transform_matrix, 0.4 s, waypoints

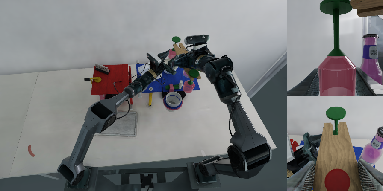R 382 -192 421, 81 17 -56, 20 -98 -1, 58. L 494 -168 328, 57 -75 32, -80 -60 2, 45. Camera -123 11 916, 54 -3 -84, -4 -100 1
right matrix: 0.555 0.195 0.809 0.382 0.103 -0.981 0.166 -0.192 0.825 -0.008 -0.564 0.421; gripper: 0.058
left matrix: -0.177 -0.799 0.575 0.494 0.273 -0.601 -0.751 -0.168 0.946 0.024 0.324 0.328; gripper: 0.045

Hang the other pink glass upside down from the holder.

right matrix: 0.555 0.195 0.809 0.382 0.104 -0.981 0.166 -0.192 0.825 -0.008 -0.564 0.421; gripper: 0.046
left matrix: -0.196 -0.799 0.568 0.493 0.279 -0.601 -0.749 -0.167 0.940 0.012 0.341 0.335; gripper: 0.032
